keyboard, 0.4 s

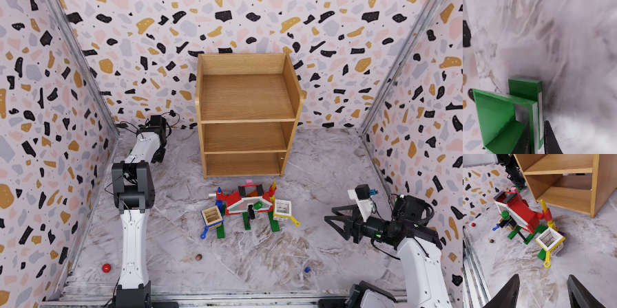R 307 695 353, -74 40 54, 66 34 67, 50. L -337 854 682, -48 84 25, 87 50 -1, 10. Camera 883, 1 77 64, 100 -2 0

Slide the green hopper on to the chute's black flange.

L> r1 x10
